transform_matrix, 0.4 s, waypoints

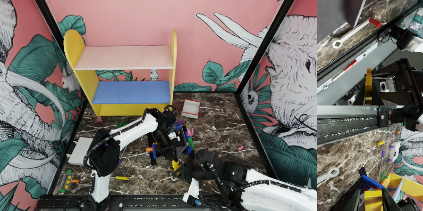R 92 -43 153, 10 78 -62, 9 62 78, 31. L 157 -36 167, -58 -48 -66, -9 -77 64, 8. Camera -112 36 878, 64 0 -77, -1 -100 0
right matrix: -0.992 0.086 0.097 0.092 0.129 0.618 0.775 -0.043 0.006 0.781 -0.624 0.153; gripper: 0.031
left matrix: 0.808 -0.090 -0.582 0.157 -0.430 -0.766 -0.479 -0.036 -0.403 0.637 -0.658 0.167; gripper: 0.008

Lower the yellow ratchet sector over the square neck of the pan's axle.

right matrix: -0.992 0.084 0.098 0.092 0.129 0.616 0.777 -0.042 0.005 0.783 -0.622 0.154
left matrix: 0.859 0.059 -0.509 0.197 -0.275 -0.785 -0.555 -0.035 -0.432 0.617 -0.658 0.185; gripper: 0.000
